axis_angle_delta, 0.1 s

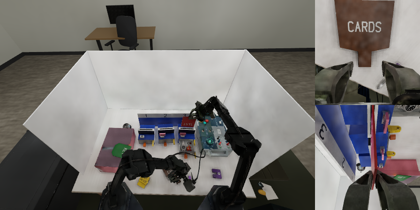R 470 -153 265, 3 57 -82, -100 5 -1, 3. L 143 -62 56, 1 -1 -100, 52 -85 2, 52. Camera -123 36 1010, 69 4 -72, 3 -100 -3

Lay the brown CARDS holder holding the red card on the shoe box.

right position: 0.0 0.0 0.0; rotation: -0.17 0.60 0.78 0.1; gripper: 0.0
left position: -0.6 0.2 -1.8; rotation: 0.78 0.61 -0.16 0.9; gripper: 5.2
